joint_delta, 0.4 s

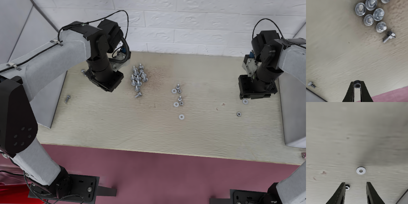R joints 7 108 76 -58 0 1, 337 -265 45, 0 1 -100, 11 -99 -1, 35. L joints -20 105 82 -67 0 9, 315 198 83, -1 0 -100, -49 -87 0, 11. Camera -4 1 703, 41 7 -91, 9 -100 -4

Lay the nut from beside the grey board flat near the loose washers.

R499509489510500500501 L312529567491480471495
